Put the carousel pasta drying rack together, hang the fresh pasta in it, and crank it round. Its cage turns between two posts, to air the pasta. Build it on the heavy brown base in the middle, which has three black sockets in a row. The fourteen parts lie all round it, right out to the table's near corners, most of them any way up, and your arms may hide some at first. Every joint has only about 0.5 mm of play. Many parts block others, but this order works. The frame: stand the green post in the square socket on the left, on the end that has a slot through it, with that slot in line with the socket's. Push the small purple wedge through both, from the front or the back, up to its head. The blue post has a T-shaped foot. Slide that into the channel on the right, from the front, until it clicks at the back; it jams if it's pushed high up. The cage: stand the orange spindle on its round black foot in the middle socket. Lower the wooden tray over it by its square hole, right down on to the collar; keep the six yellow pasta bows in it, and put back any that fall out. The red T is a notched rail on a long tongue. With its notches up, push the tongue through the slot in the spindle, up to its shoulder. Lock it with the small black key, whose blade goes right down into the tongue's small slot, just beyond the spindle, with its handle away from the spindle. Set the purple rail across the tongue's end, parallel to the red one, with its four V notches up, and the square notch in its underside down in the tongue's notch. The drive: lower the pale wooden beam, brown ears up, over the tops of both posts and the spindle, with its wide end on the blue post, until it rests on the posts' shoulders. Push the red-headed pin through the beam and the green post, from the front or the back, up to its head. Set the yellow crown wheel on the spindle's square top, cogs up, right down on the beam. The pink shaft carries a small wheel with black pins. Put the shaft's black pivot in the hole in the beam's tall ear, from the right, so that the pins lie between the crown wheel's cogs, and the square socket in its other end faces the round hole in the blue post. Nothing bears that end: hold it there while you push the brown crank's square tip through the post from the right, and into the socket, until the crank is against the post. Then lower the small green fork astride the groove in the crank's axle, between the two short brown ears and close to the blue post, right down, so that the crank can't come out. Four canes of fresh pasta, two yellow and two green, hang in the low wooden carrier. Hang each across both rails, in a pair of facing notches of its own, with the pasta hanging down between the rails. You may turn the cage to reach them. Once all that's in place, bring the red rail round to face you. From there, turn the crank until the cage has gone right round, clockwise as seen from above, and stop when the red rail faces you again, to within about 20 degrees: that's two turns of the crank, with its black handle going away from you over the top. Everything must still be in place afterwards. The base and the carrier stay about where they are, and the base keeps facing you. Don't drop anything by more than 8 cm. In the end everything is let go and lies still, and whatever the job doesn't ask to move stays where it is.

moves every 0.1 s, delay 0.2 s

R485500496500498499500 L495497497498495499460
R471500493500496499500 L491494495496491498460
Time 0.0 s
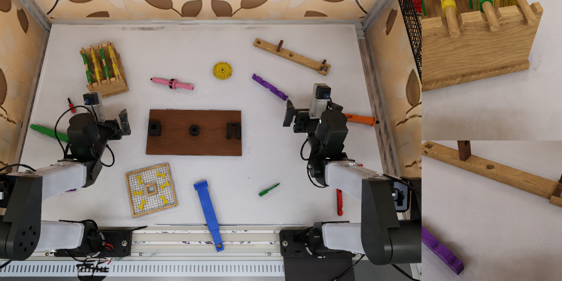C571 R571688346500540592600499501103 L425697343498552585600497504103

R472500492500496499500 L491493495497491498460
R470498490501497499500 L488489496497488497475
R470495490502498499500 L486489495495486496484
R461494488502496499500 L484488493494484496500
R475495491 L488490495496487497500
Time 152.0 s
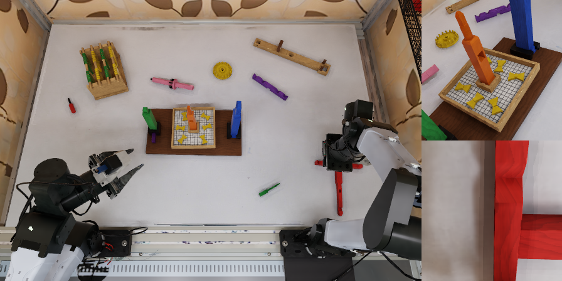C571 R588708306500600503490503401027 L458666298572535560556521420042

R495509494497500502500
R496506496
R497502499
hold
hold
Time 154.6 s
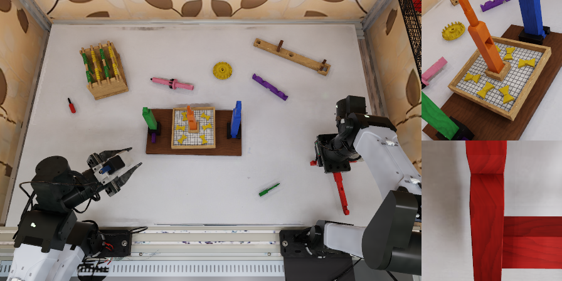C571 R577698301494600495515496401010 L456669300569538562554529421042

R472474486498471505491 L500499503
R473474486498471505491 L500499502
R473475486499471505491
R474476486499472505491
R474477486500472505491
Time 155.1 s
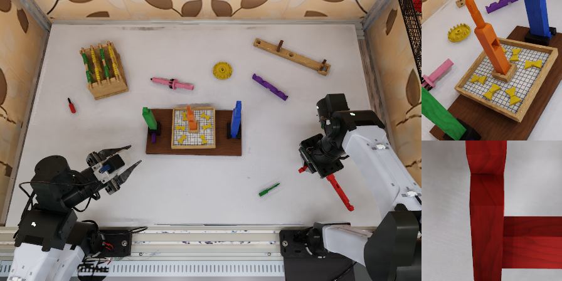C571 R565691296491599488549495413010 L455669301568537563555531422042

R474478487500472505491
R474480488500471505491
R475480488501471505491
R476482488501471504491
R476482489501472504491
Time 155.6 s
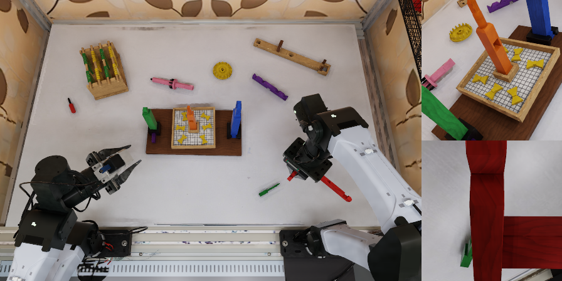C571 R555686291491598483577496436010 L455669301568537563555532423042

R476483490501472505491
R476484491501472505491
R476487491501472505491
R476489491500471504491
R476490492500471504491
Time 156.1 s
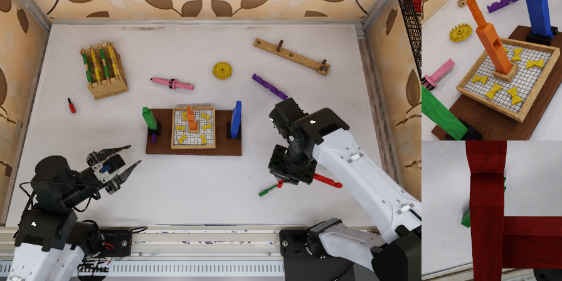C571 R545682286493598481595500467010 L455669301568537563555532423042

R476491493500471504491
R477491494501472505491
R477492495501472504491
R477492496502471504491
R476493497502471504491
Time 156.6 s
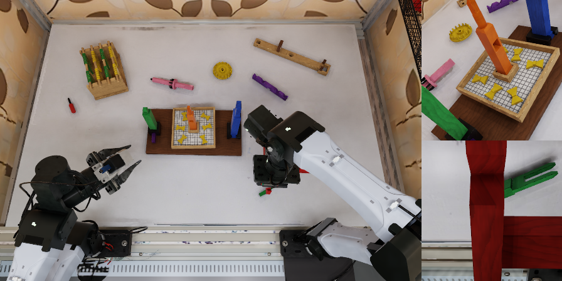C571 R536681282497598479600504502010 L456669301568537563555532423042

R476494498502471505491
R476495499502471505491
R476495500503470505491
R475496501503470505491
R475496503504470505491
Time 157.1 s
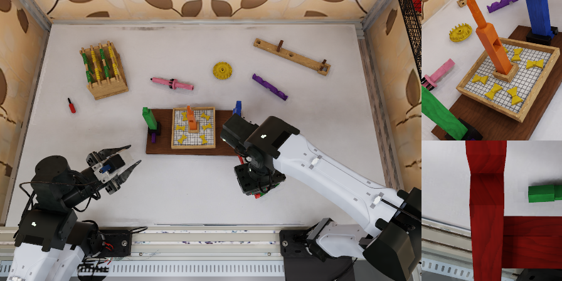C571 R527680279501598479593507537010 L456669301568537563555532423042

R474497504504470505491
R474498505505470505491
R474498506505470505491
R474498507505470505491
R473498508505470506491
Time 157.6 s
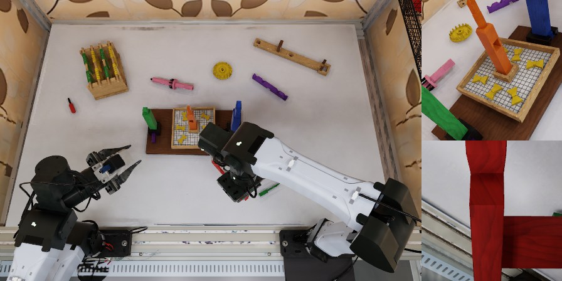C571 R518681278504598481574510567010 L456669301568537563555532423042

R473499509506469506491
R473499509506469506491
R473499510506469505491
R472499511506469505491
R472500512506469505491
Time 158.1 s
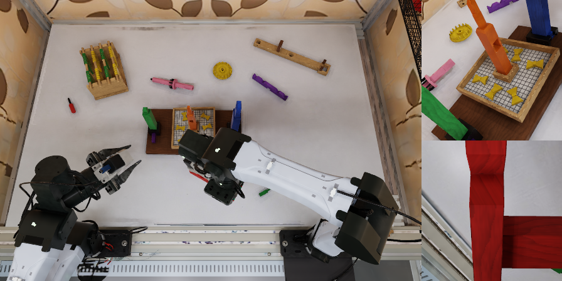C571 R510683279506599487546509588010 L455669301568537563555532423042

R473500512506469505491
R474499514506471505491
R476498514505474505491
R481497512504480504491
R487497513503487503491
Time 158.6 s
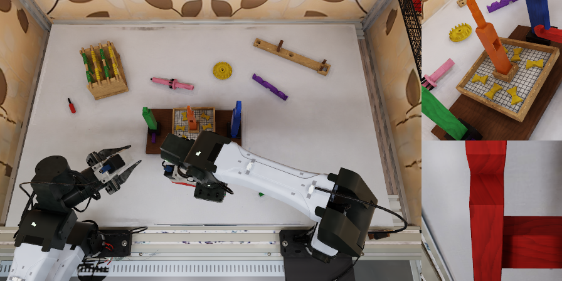C571 R502684282506600493514506599010 L455669301568537563555531422042

R491497513503491503491
R492496514502494503491
R493496515502495503491
R493496516502497502491
R494497516502498502491
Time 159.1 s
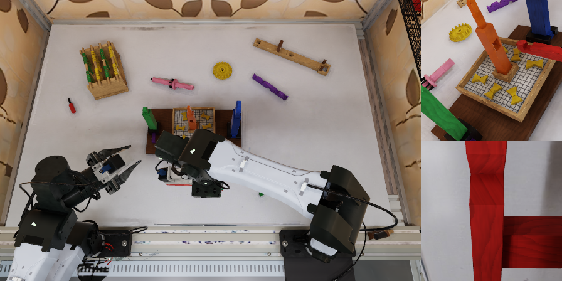C571 R500684284505600496503504600010 L455669301568537563555531422042

R494497513501498502491
R495497510
R495496508
R495496507
R495496506
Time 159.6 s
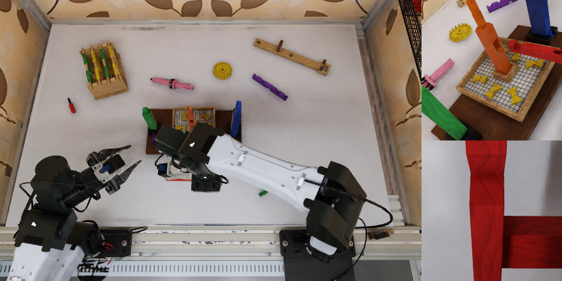C571 R500685287505600496502504600010 L455669301568537563555531422042

R496497505
R498498503
hold
hold
hold
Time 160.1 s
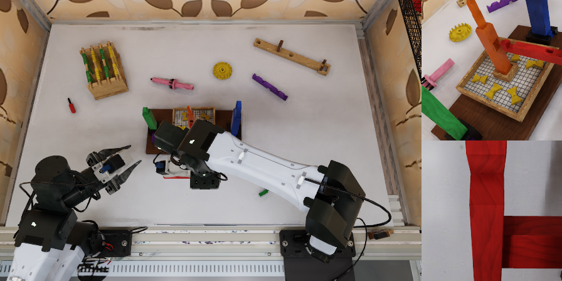C571 R499684289503600497501503600010 L455669301568537563555531422042

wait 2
R500501500501500498491
R500502501502500497491
R500503502502500497491
R501502502502500497491
R501501501
R501500501
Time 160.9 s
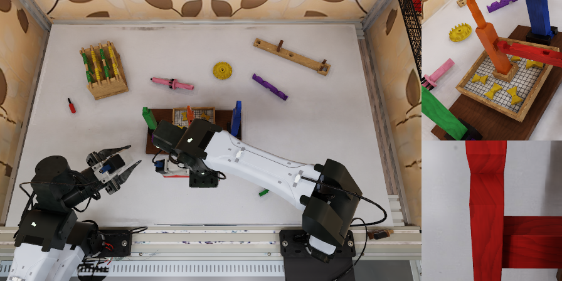C571 R499684290505600498500502600010 L455669301568537563555531422042

R502500501
hold
hold
R501500501
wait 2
R501500501
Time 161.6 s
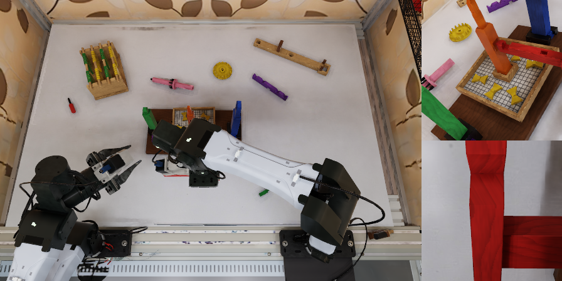C571 R499684290506600499500501600010 L455669301568537563555531422042

hold
R501500502
R500500502499500500491
R500499503498500500491
R501498503
R502497503496500500491
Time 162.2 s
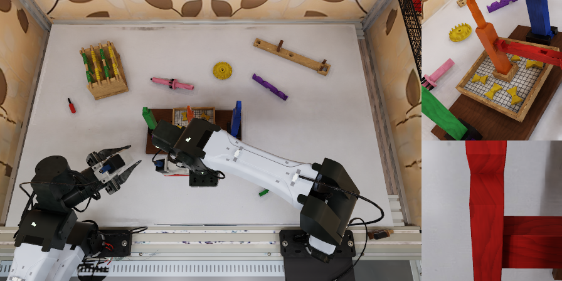C571 R499684291507600499500501600010 L455669301568537563555531422042

R502496501495500500491
R500496501495500501491
R500496501495500501491
R500497501496499501491
R499497502497500501491
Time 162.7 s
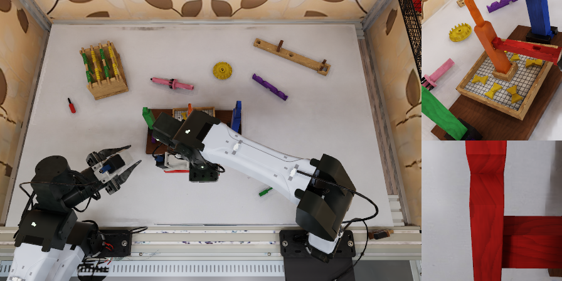C571 R499683293507600496501504600010 L455669301568537563555531422042

R499498503
R498498503
R498499502
R498499502
R498500502
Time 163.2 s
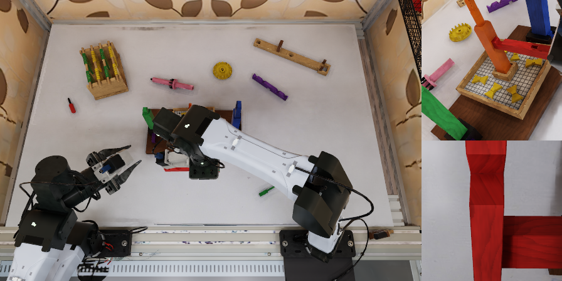C571 R499682293508599494501506600010 L455669301568537563555531422042

R498500502
R498500502
R498500502
R498500501
hold
hold
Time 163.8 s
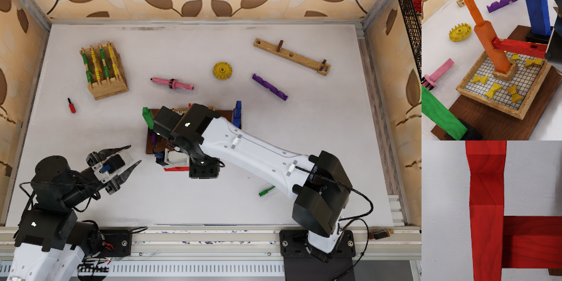C571 R499682294507600493501507600010 L455669301568537563555531422042

hold
R500500501
R502500502500499501491
R503500503500498502491
R504500504500498503491
R504501504501498502491
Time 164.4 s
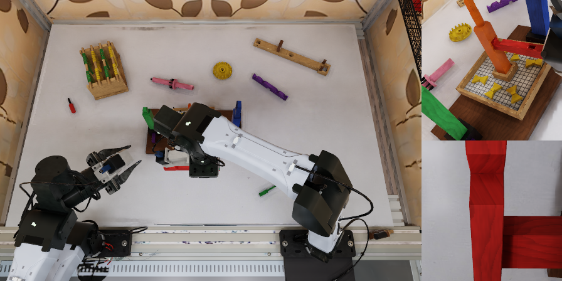C571 R499682294506600493501507600010 L455669301568537563555531422042

R504500503
R504499502500498501491
R504499502
R504499504
R503499504
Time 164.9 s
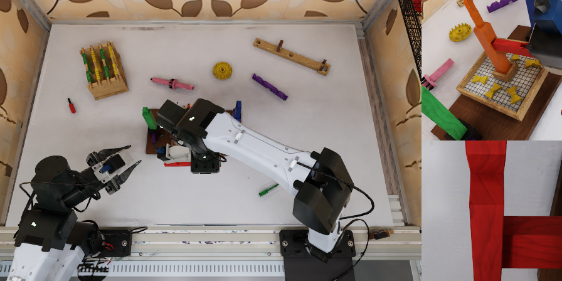C571 R499683297504600494500506600010 L455669301568537563555531422042

R502499505500499501491
R501500506
R501500506
R500500506
R500500503
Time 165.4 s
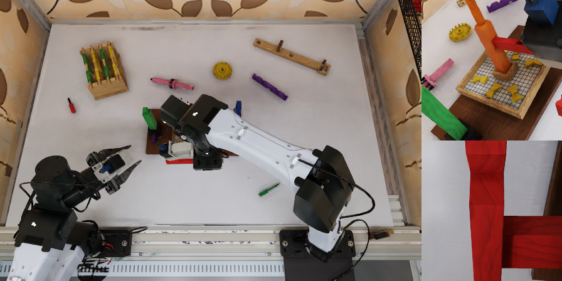C571 R500683299503600493499507600010 L455669301568537563555531422042

hold
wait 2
R501499501
R501500503
R501500504500500501491
R501499506
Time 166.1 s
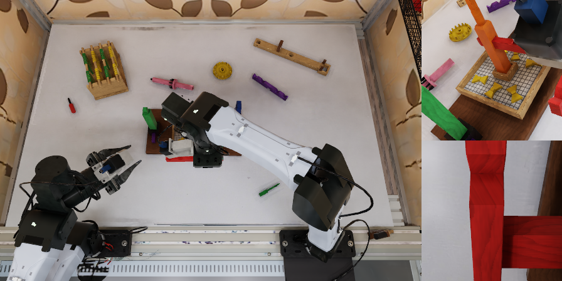C571 R500683300503600493499507600010 L455669301568537563555531422042

R501500507
R500500508
R500500509
R501500509
R501500508
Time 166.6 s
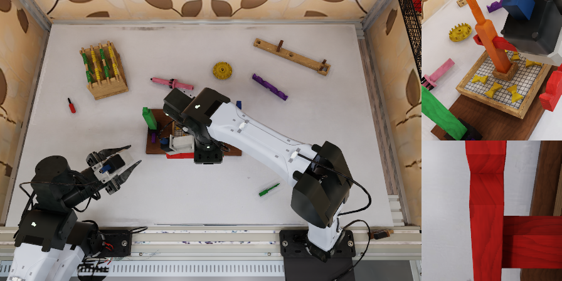C571 R500683303502600493499507600010 L455669301568537563555531422042

R501499507
R501499506
R502499505
R502499503
R502499501
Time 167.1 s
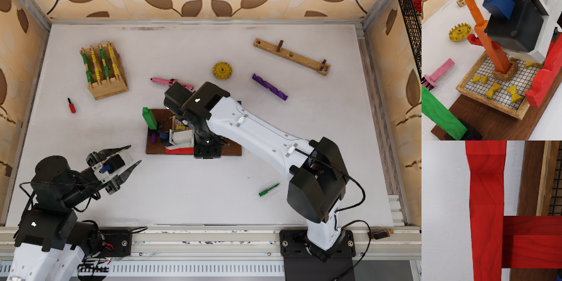C571 R500684306501600493499507600010 L455669301568537563555531422042

R502499500
R502499500
R502499500
R502499500
hold
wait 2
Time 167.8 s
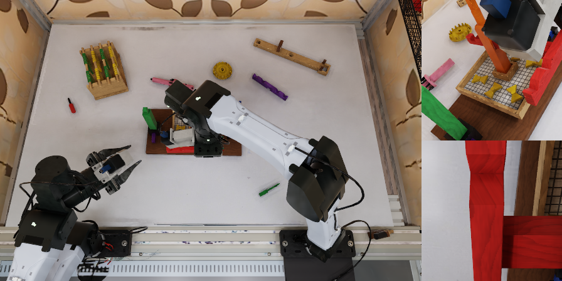C571 R500684307501600493499507600010 L455669301568537563555531422042

hold
R501500501
R500500503
R500500505
R500500506
R500500508
R500500509
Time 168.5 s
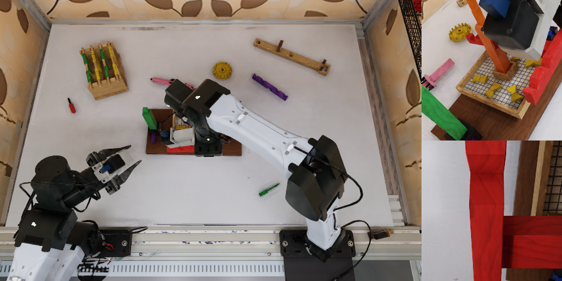C571 R500684308502600493498507600010 L456669301568537563555531422042

R500500509
R500501509
R500500509
R499501510
R499500509
